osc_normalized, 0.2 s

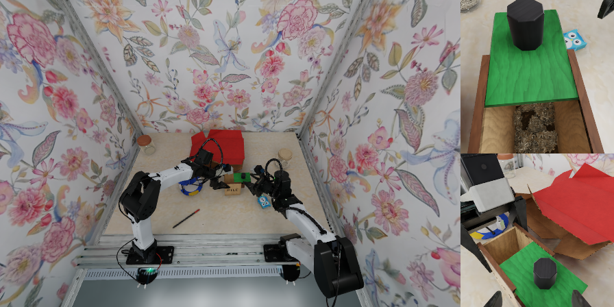R 293 -147 162, 61 72 -33, 76 -65 -3, 56. L 318 -45 102, -5 -81 -59, -100 5 2, 68. Camera -121 -50 881, 63 -1 -78, -2 -100 0

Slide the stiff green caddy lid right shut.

[0.038, 0.042, -0.039, -0.007, -0.001, -0.008, -0.19, -0.005, 0.000, 0.001, 0.000, 0.000, 0.000, -0.21]
